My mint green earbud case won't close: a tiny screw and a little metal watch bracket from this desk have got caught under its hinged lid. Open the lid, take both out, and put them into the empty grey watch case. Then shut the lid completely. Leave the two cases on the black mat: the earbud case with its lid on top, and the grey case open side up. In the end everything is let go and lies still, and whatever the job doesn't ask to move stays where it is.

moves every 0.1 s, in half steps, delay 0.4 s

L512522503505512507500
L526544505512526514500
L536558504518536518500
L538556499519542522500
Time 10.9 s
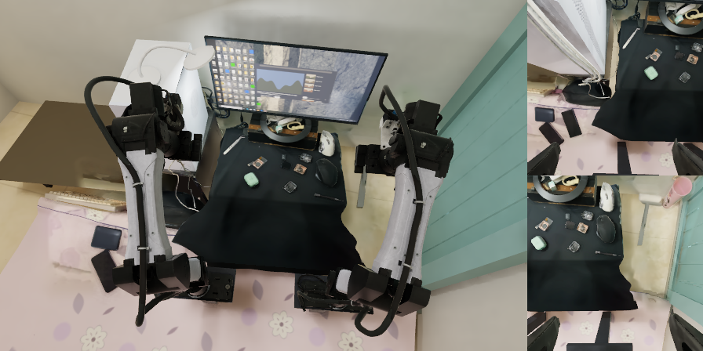C561 R574664350504590544600500493092 L450662357502589545600501493092

L534556502521542525500
L534562506519544526500
L531564508519544526500
L531564508519544526500
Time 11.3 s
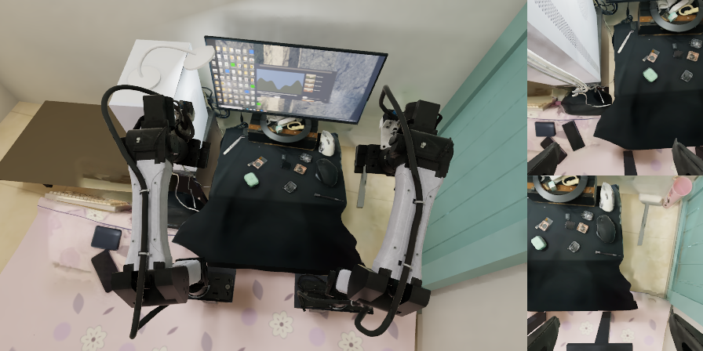C561 R574664350504590544600500493092 L455671359505585552597508478092

L529562510519544526500
L529562512519546526500
L529564513521546527500
L531564512521546527500
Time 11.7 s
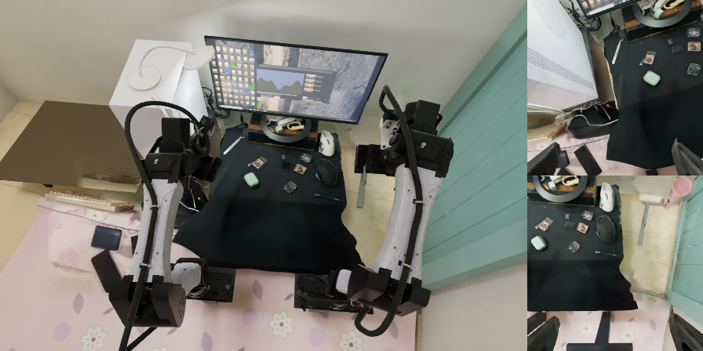C561 R574664350504590544600500493092 L460681362507580559590521461092

L535564512519548524500
L537564512519550524500
L539566515519552524500
L541576515515552524500
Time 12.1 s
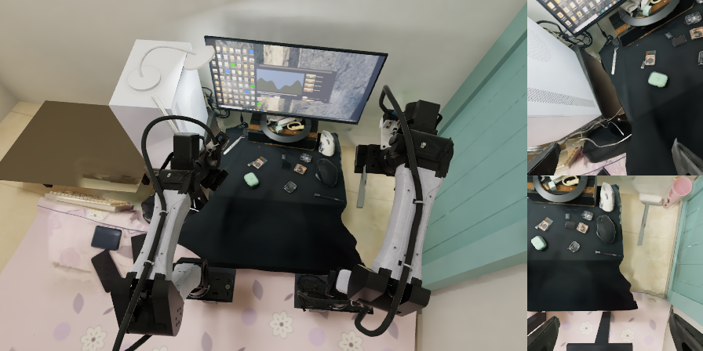C561 R574664350504590544600500493092 L463693366510574566576537447092

L539578515515552524500
L541578515515552524500
L539576513515552524500
L537576512515552524500
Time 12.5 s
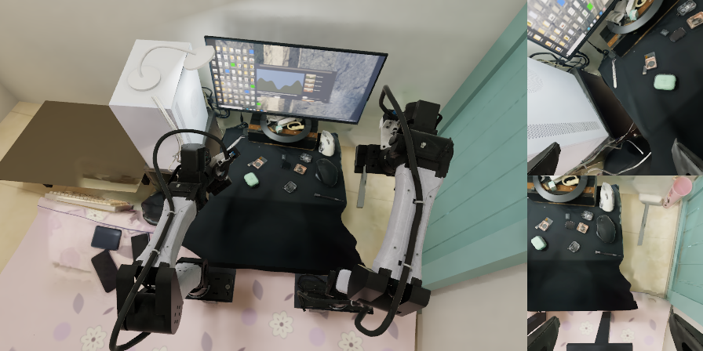C561 R574664350504590544600500493092 L468704371517566573555555438092

L537576512515552524500
L537576512515552524500
L535576510515552524500
L533576510517552524500
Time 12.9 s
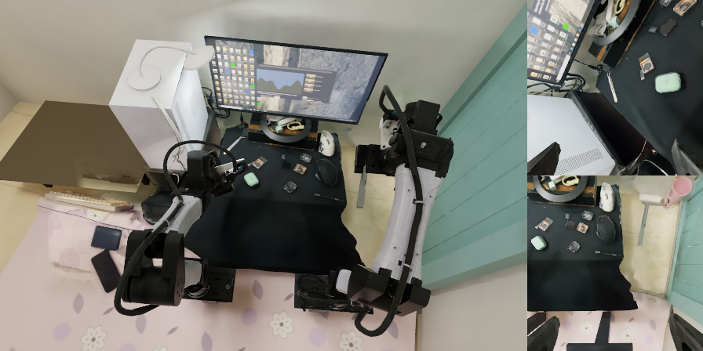C561 R574664350504590544600500493092 L472716377526561575532568434092

L531574512517552522500
L529574512517550522500
L530566518520550520500
L529550526524548519500
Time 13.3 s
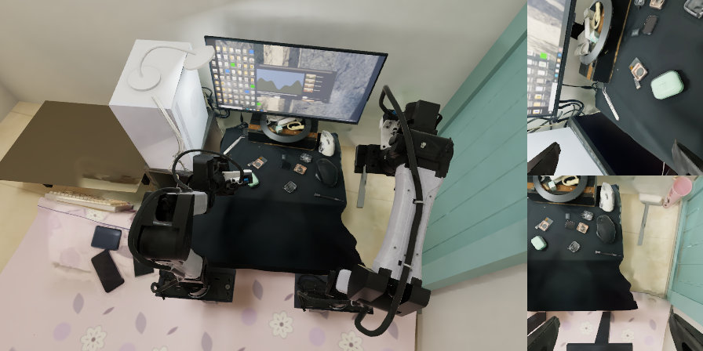C561 R574664350504590544600500493092 L476726381535558573510576435092

L523528525522538515500
L520522520519534510500
L518516520519530508500
L516516520517526508500
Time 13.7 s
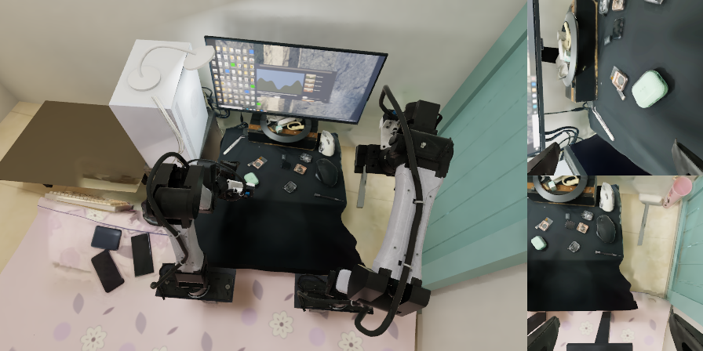C561 R574664350504590544600500493092 L480741383545559568487579440092

L514514514513522506500
L512508514512518503500
L512506514512516503500
L512506514512516501500
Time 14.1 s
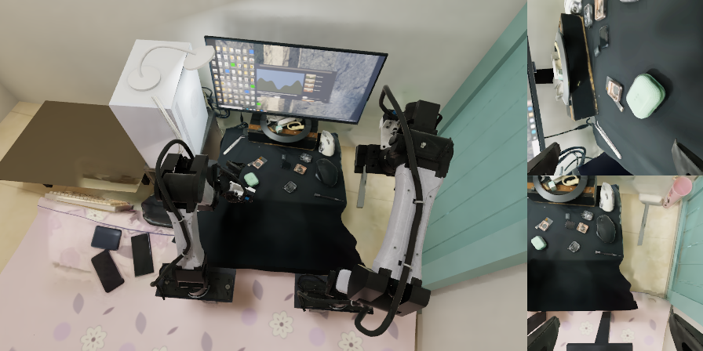C561 R574664350504590544600500493092 L483747385551557564471582450092

L513506512510514501500
L513508512510514501500
L511504511508514501500
L509500509506510499500
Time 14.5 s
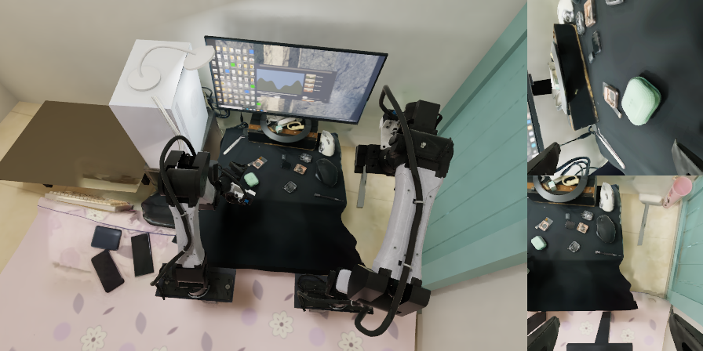C561 R574664350504590544600500493092 L484750387554557562465582456092

L509496507506508499500
L508498503502506496500
L506496503502506496500
L507496505502504496500
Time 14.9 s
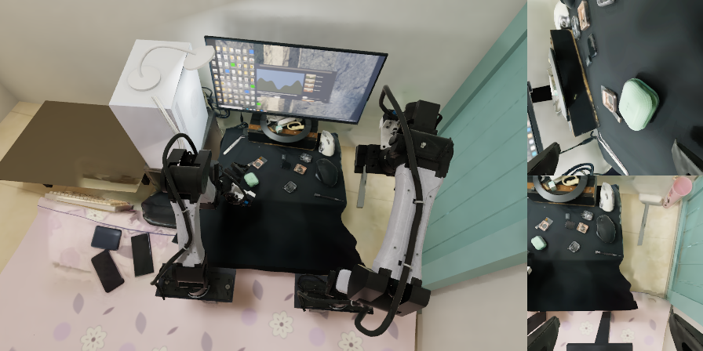C561 R574664350504590544600500493092 L485751388555556562461583460092

L505496505
L502498502
hold
hold
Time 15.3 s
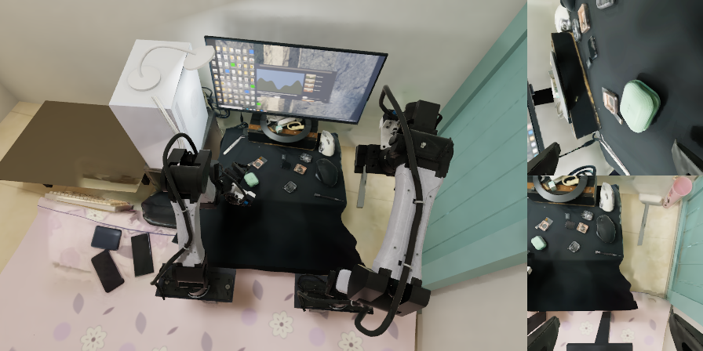C561 R574664350504590544600500493092 L485752388556556561461583461092

hold
hold
L505504505500502500500
L511508507500504500500
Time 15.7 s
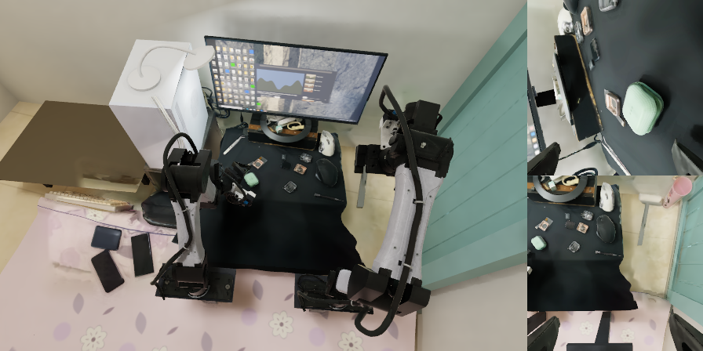C561 R574664350504590544600500493092 L486751388558555561461584462092

L517510508500506500500
L519510506500506500500
L514508502
L516510500
L516512498
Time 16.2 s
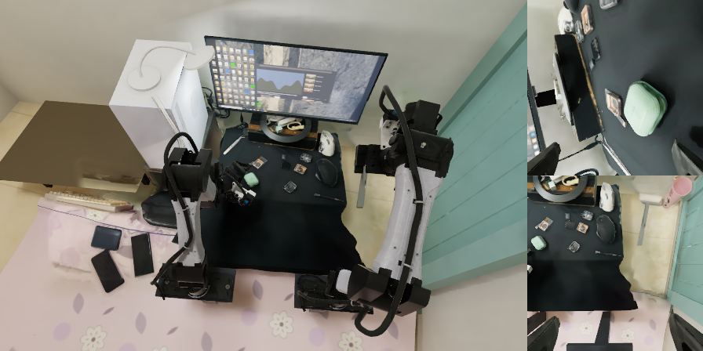C561 R574664350504590544600500493092 L486752389558554561461584462092

L518514500
L516512498
L512506497
L510502497
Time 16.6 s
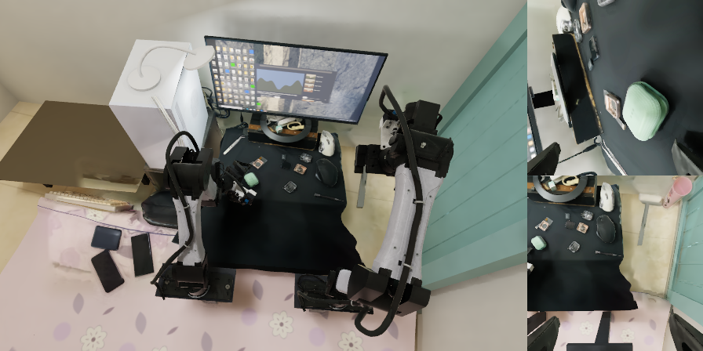C561 R574664350504590544600500493092 L487754391559554560461584463092

L508500499
L508502499
L508502499
L506502499
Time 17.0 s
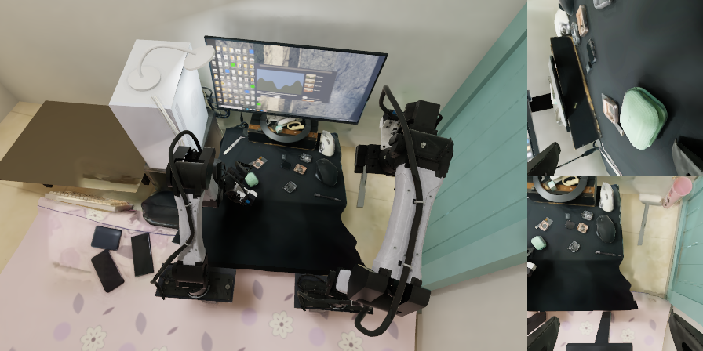C561 R574664350504590544600500493092 L488755391559554560461584463092

hold
hold
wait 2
L506498503500500502500
L511494505502504500500
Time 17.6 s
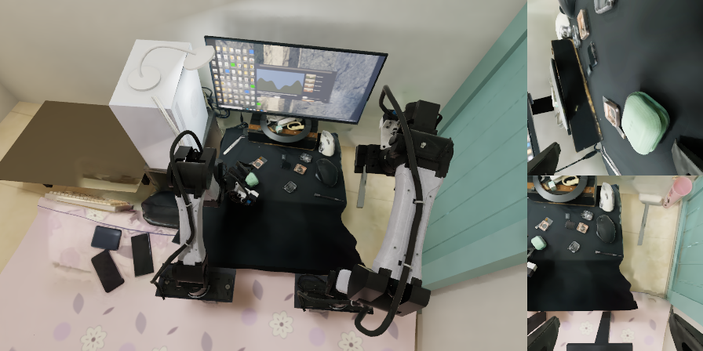C561 R574664350504590544600500493092 L489755390560554559460584463092

L513494508
L511494505502504500500
L508498501
L506498499
L504498498500502500491
L502498498500502500491
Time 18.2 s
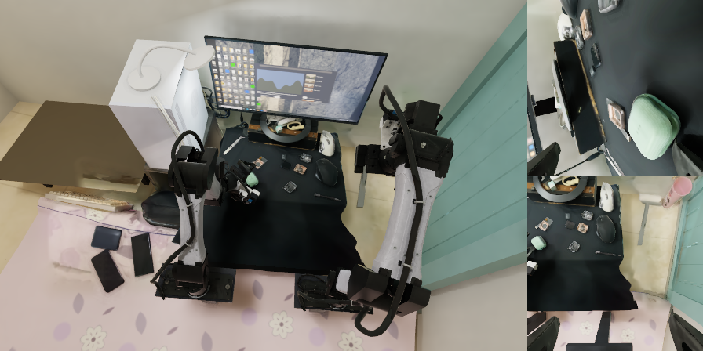C561 R574664350504590544600500493092 L491754392560553560460585465092

L502498500500502500488
L502498500500502500492
L504498500500502500488
L504498500502502500491
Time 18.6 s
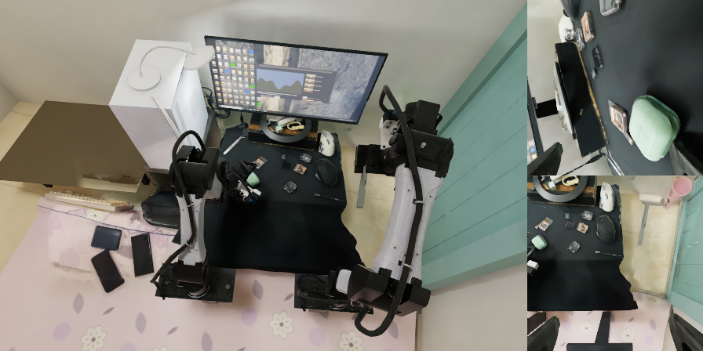C561 R574664350504590544600500493092 L492754392561553559460585466086

L504496500502502500487
L502498500502502500491
L502498500502500500488
L502496500502502500491
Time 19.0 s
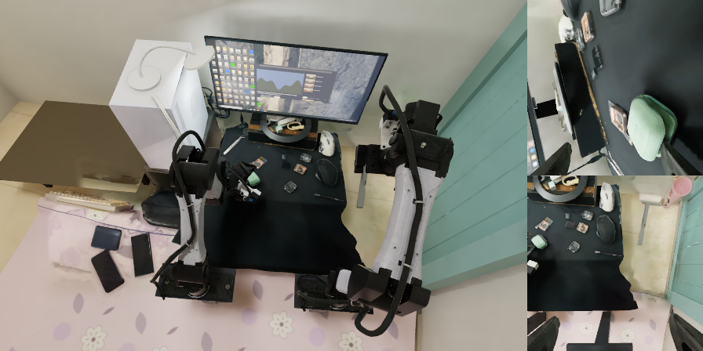C561 R574664350504590544600500493092 L492754392561553559460585466071

L502498500502502500487
L502496502502500500491
L502496502502500500488
L502496502502500500491
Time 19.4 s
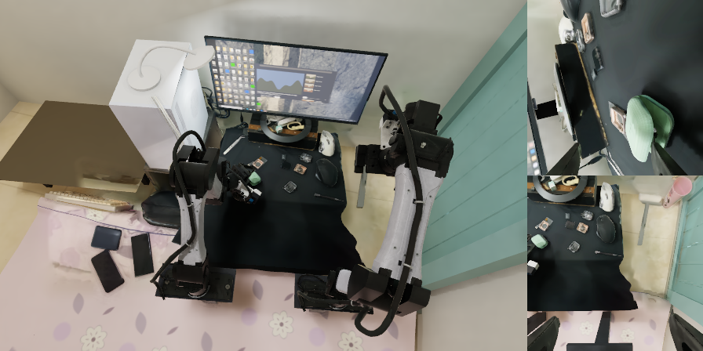C561 R574664350504590544600500493092 L492754392561553559459585466055

L502498502502500500487
L502498502502500500491
L500498500500500500488
L500500500500500500492
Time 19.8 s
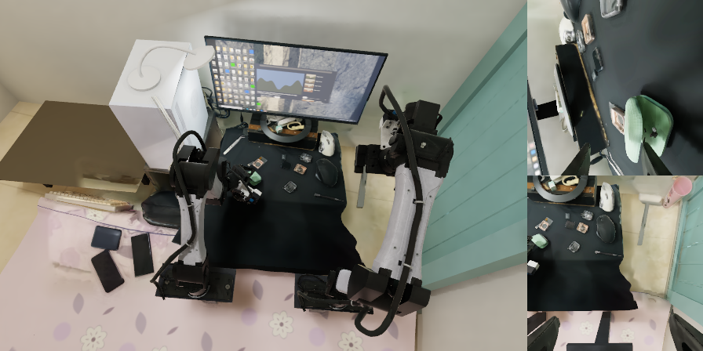C561 R574664350504590544600500493092 L492754392561553559459585466036

L485508492496496502500
L470516482492492501500
L461522475488490501500
L456526466486488500500
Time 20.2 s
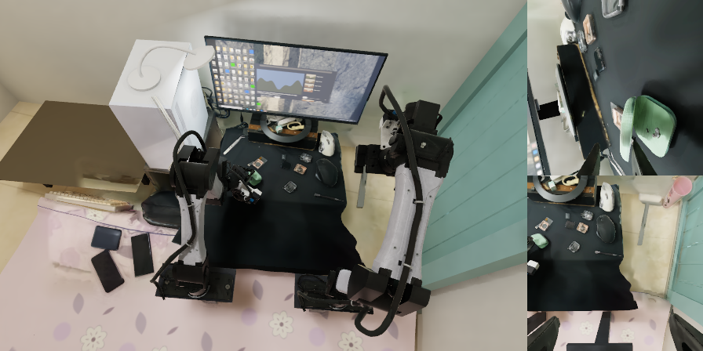C561 R574664350504590544600500493092 L493753392561552559459585467021

L463532471492494501489
L477536475498498500489
L489538475500500500486
L498540464494502499491
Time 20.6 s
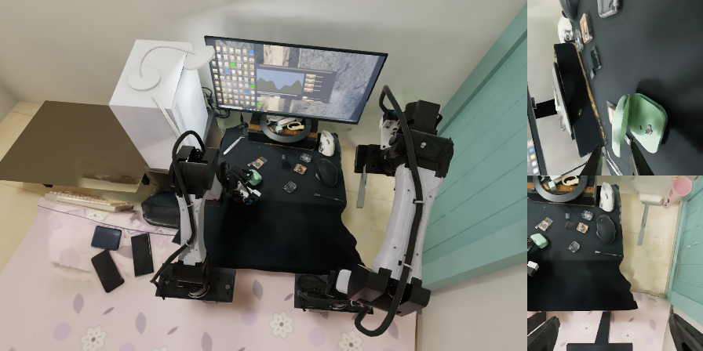C561 R574664350504590544600500493092 L490755390560554559460584463021

L504532466492500499500
L508524471492500499500
L509520477492500499500
L513516479490498499500
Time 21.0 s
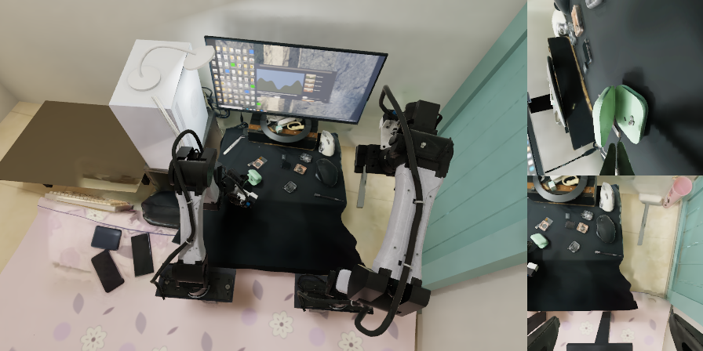C561 R574664350504590544600500493092 L488758389559553561460585466000

L510514483490498499500
L508512487490496499500
L507510491492496499500
L509510493492496499500
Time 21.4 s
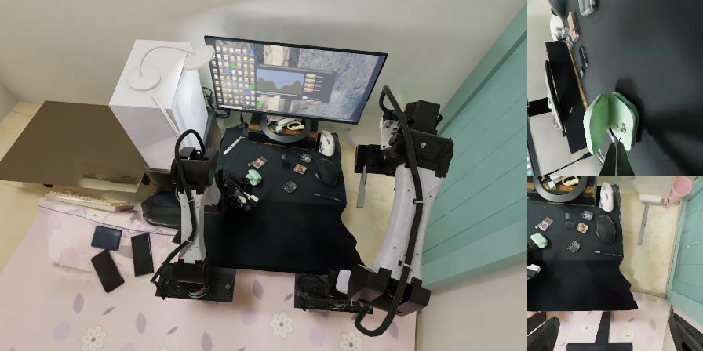C561 R574664350504590544600500493092 L490759388560552561460585467000

L505508495492496499500
L498508496494494499500
L496508498494494499500
L497508496494496499500
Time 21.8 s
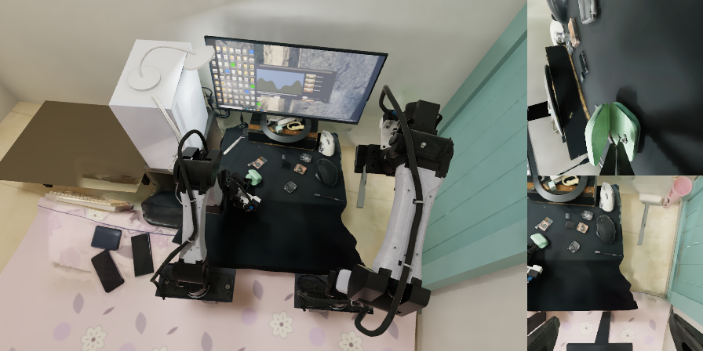C561 R574664350504590544600500493092 L492760388560553560459585466000

L497506496494496499500
L497506496
L497506496
L498506496
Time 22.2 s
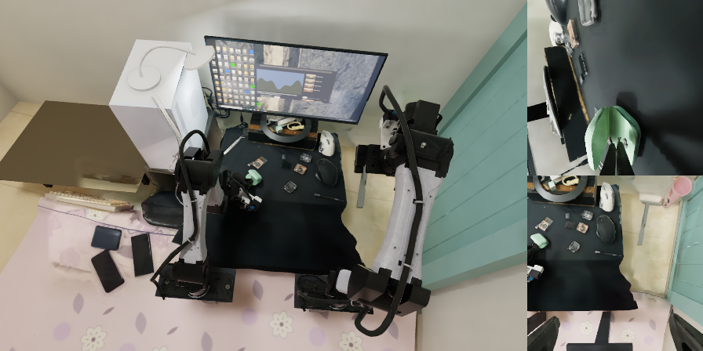C561 R574664350504590544600500493092 L492760388560553560460585465000

L498504496
L498504496
L500502496
hold
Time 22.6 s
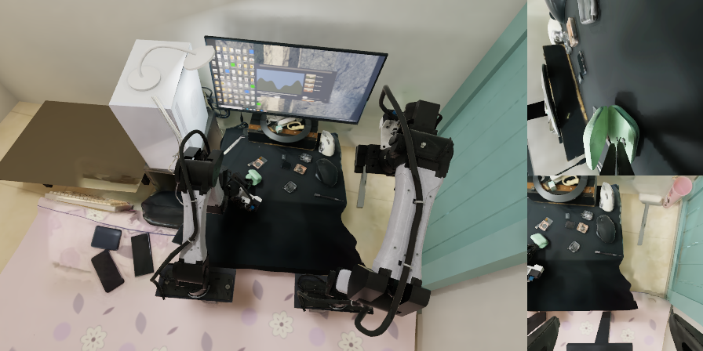C561 R574664350504590544600500493092 L492760388559554560460584463000

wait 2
L511502505500506500500
L524502515500510500500
L524502521504508500500
L520500520506508499500
L509512507
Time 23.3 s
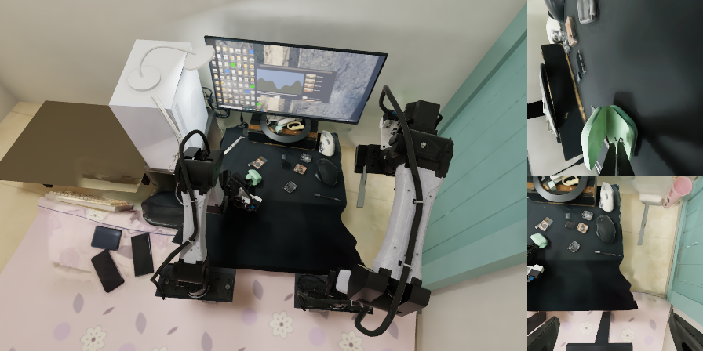C561 R574664350504590544600500493092 L492761387559555559460583461000

L506514503502504500500
L506514501502504500514
L506514499500504500506
L504512500496504503506
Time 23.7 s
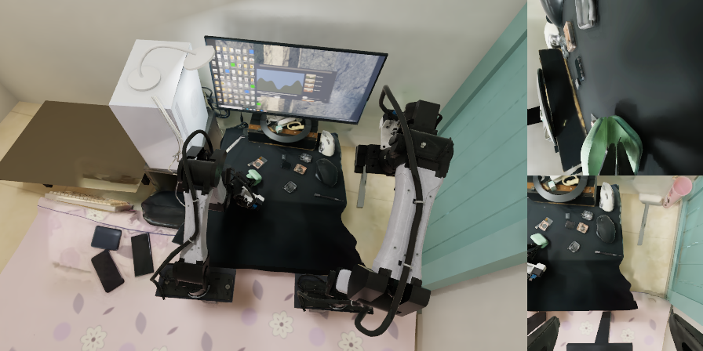C561 R574664350504590544600500493092 L494762389560556557459583462000

L502512496491502507500
L506502503490502513512
L506500501488502519510
L506502501487500523514
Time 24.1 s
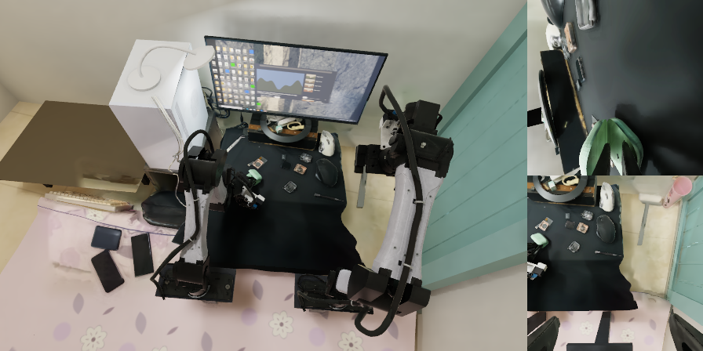C561 R574664350504590544600500493092 L495762389561555557460584463005

L506502503487500523510
L506504503487500523513
L504504502487502523509
L504504502489502521511
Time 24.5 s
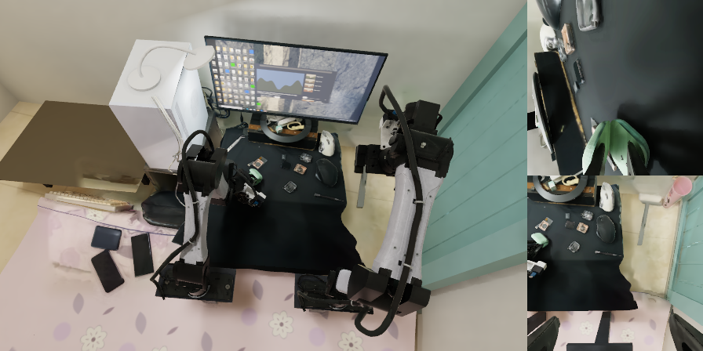C561 R574664350504590544600500493092 L497761391558562553455579458021

L504506502492502519508
L502506500496502514507
L498506500499502510500
L496502500501502506500
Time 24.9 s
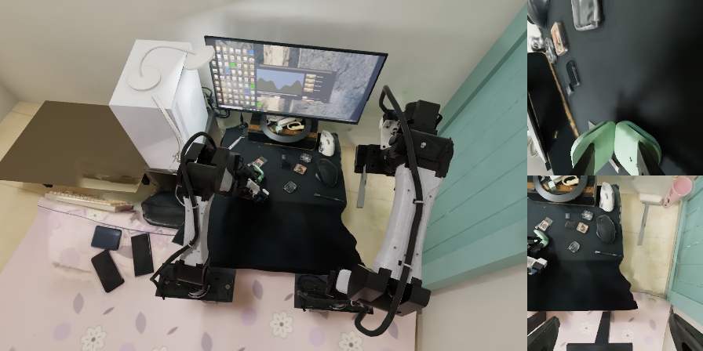C561 R574664350504590544600500493092 L498760392553570548449571452034

L496498500501502506500
L496498500
L496498500
L496498500
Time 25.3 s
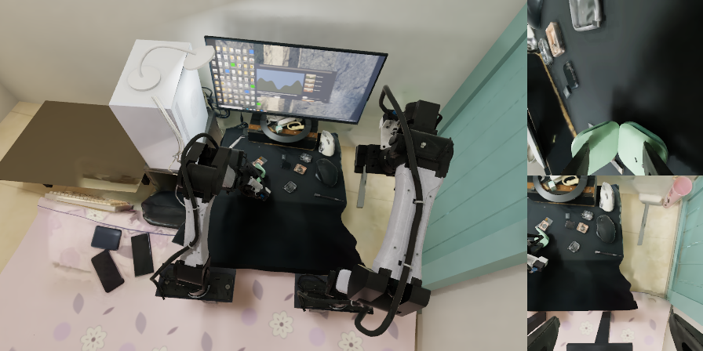C561 R574664350504590544600500493092 L499760392551573546446568451042

L496498500
L496498500
hold
hold
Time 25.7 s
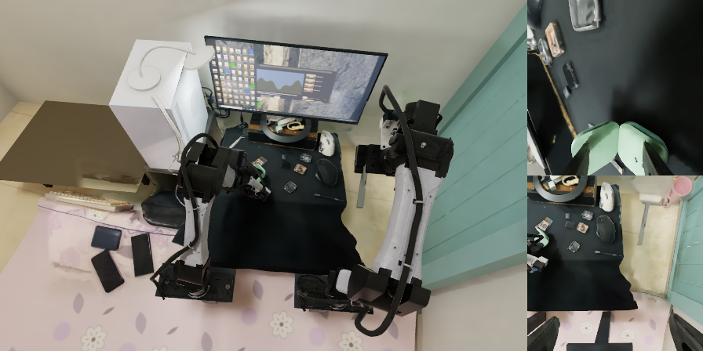C561 R574664350504590544600500493092 L499760392550573546446568451042

hold
hold
hold
hold
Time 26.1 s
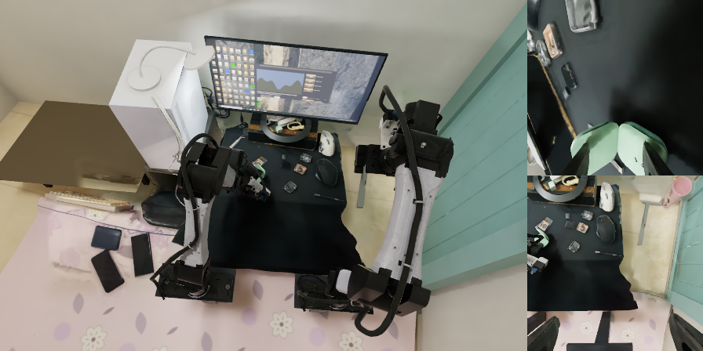C561 R574664350504590544600500493092 L499760392550574545444567451042

hold
L501486508504498498482
L502474514508498499482
L501466508497494506487
L502456500486490512495
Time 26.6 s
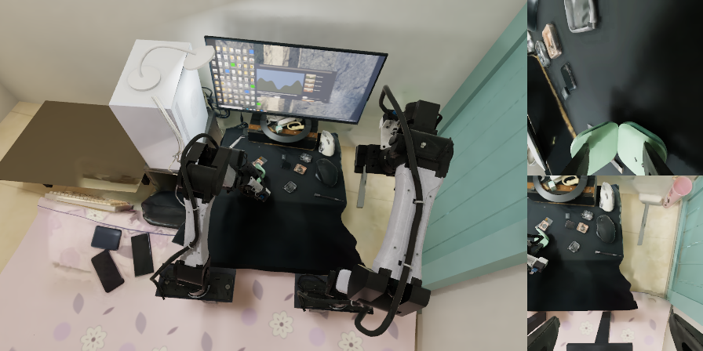C561 R574664350504590544600500493092 L498760392549574545444567451042

L500448514483492520500
L499442538487494523500
L494450550489496525500
L492462547487498527500
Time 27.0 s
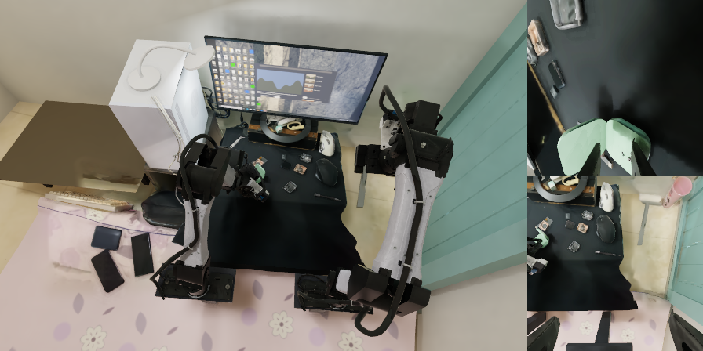C561 R574664350504590544600500493092 L495761387541583538440556443021

L495478544487500527500
L497498540483502528500
L497524526479502528500
L500532520481502526500
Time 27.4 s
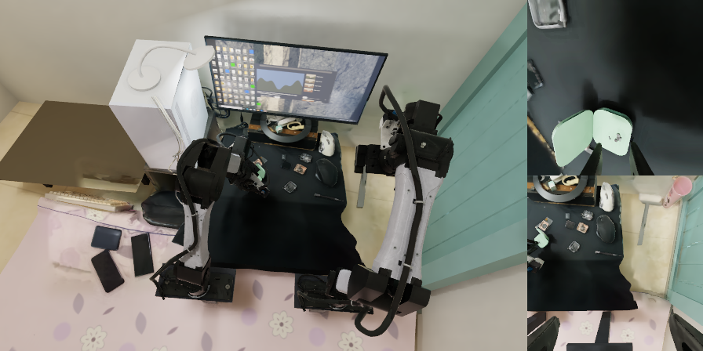C561 R574664350504590544600500493092 L493755388525594523434534433021

L504528521486502518500
L507524523494502513500
L512526522499502508500
L512528516499500508500
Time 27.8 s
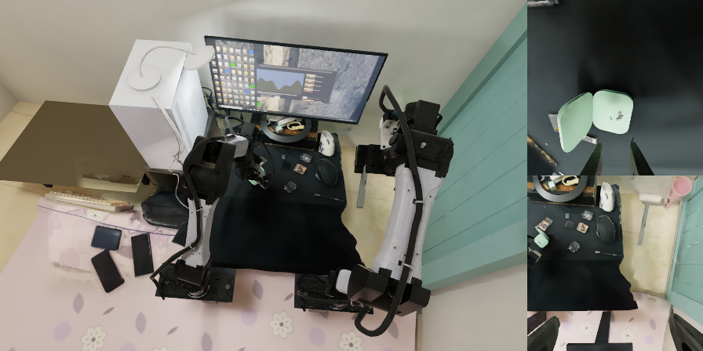C561 R574664350504590544600500493092 L491755390509599510429513430021

L513526512
L511520509
L511514509
L511514509
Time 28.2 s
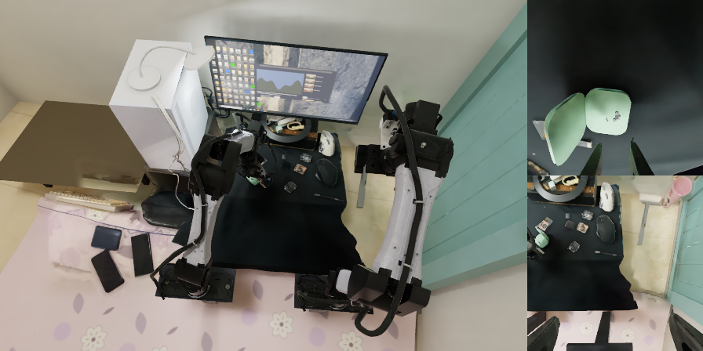C561 R574664350504590544600500493092 L490756392501600507428505431021

L513514510
L513514510
L511512505
L510508503
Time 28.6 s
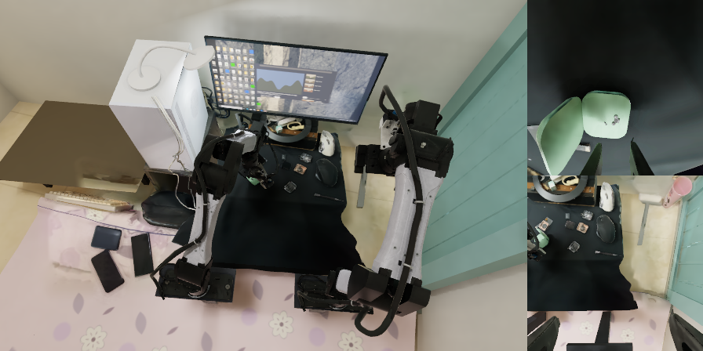C561 R574664350504590544600500493092 L490758392498600506427503431021

L510502501
L508500501
L506500501
hold
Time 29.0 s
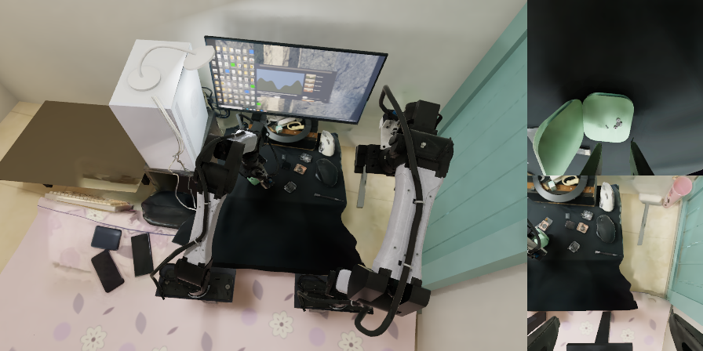C561 R574664350504590544600500493092 L490759393498600506428502431021

hold
hold
hold
hold
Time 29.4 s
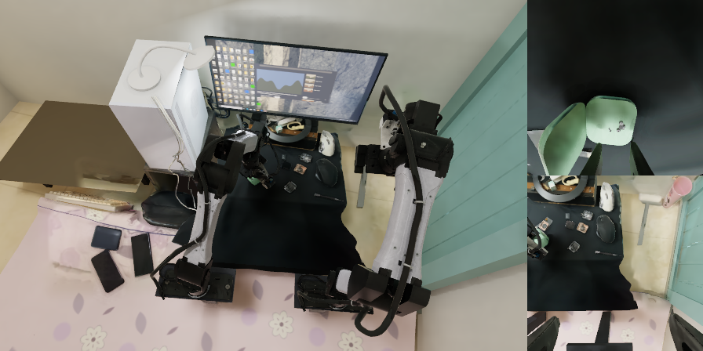C561 R574664350504590544600500493092 L491759393499600506428503430021

L499518490496502502495
L500532480492504503495
L500532480492504503500
L500526482494504501500
L497520488496504502500
L498522486494504501500
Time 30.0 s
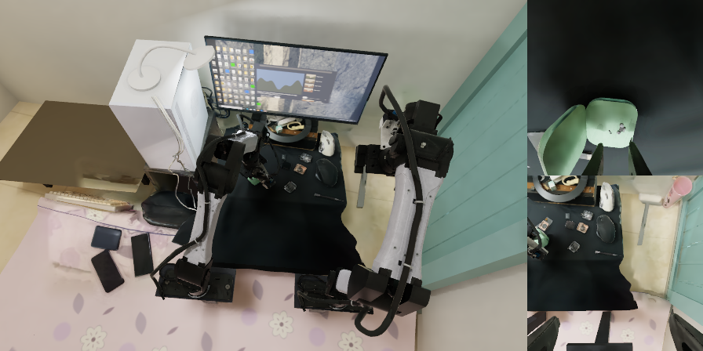C561 R574664350504590544600500493092 L492761392499600504428502431017

L496526481492504503500
L496526481492502503500
L494526481492502503500
L494526479494502501495
L494528479492504503495
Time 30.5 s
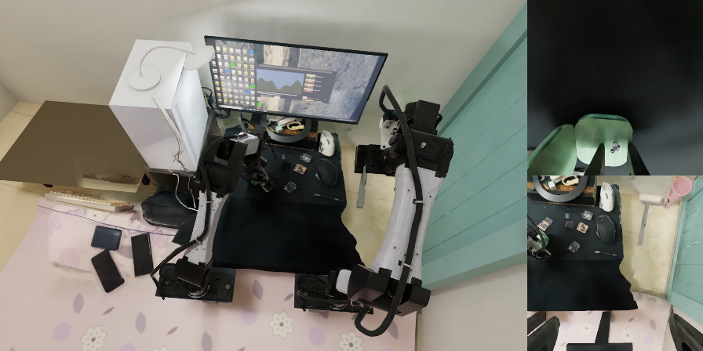C561 R574664350504590544600500493092 L492763391499600502428500431017

L492526479492504503495
L492522479494502503495
L494514483496502502495
L492508483496502502495
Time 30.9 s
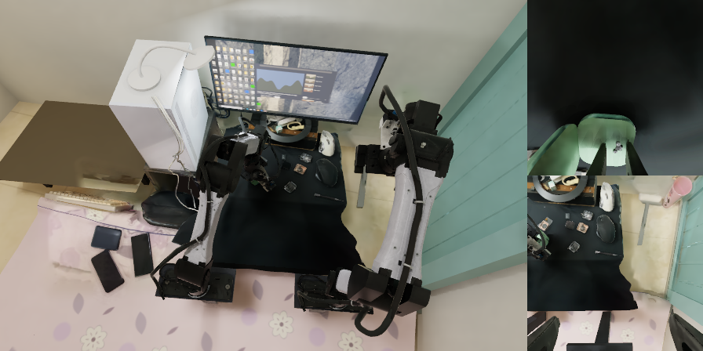C561 R574664350504590544600500493092 L492763391499600502428501431012

L492504485496502502495
L493502487498502502495
L493502487498502502495
L493502487498502502507
